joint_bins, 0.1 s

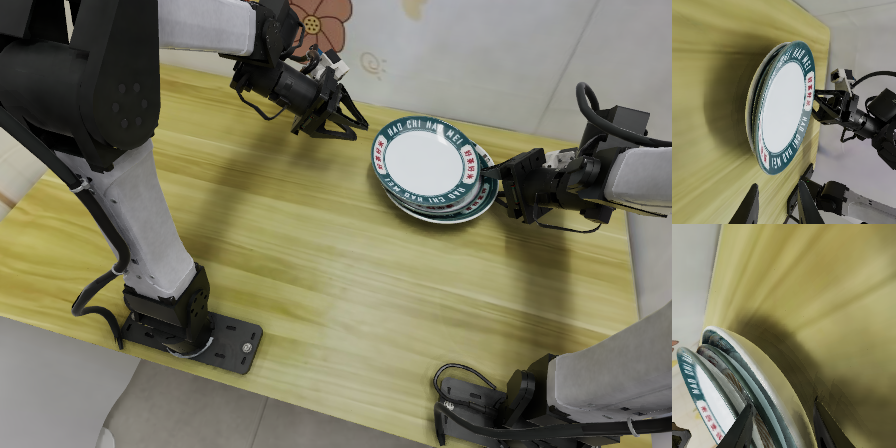R joints -6 96 43 -8 -35 46, 359 -166 40, 47 54 -70, -47 -52 -71, 41. L joints -3 104 68 -41 57 -14, 349 72 117, 9 -84 -54, 2 -54 84, 26. Camera -79 -13 551, 49 14 -86, 26 -97 0

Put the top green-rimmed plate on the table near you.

128 128 128 128 128 128 113 128 128 128 128 128 128 75
